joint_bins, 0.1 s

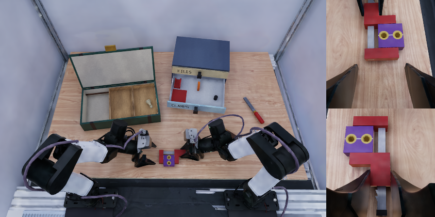R joints 31 94 20 33 -52 -34, 187 -53 19, -1 92 -40, 100 0 -1, 28. L joints -28 82 17 23 55 36, 171 71 41, -1 -92 -38, -100 0 1, 70. Camera -176 13 974, 52 2 -85, 1 -100 -1

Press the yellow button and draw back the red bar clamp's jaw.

128 128 128 128 128 128 0 124 134 127 138 126 124 210
